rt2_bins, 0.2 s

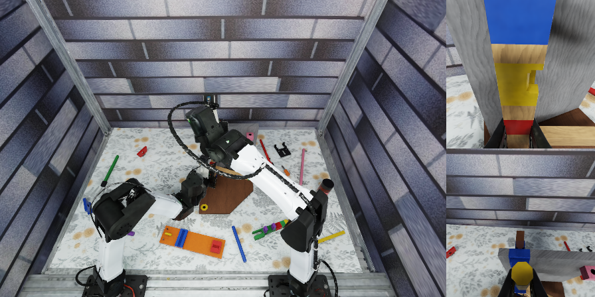R 422 -14 356, 91 4 -41, 5 -100 1, 18. L 421 -5 118, 93 -33 -15, -34 -94 -1, 24. Camera -122 -53 875, 64 0 -77, 0 -100 0

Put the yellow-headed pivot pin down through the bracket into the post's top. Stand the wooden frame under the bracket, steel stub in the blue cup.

0 128 129 125 127 128 128 255 128 128 129 127 128 128 255
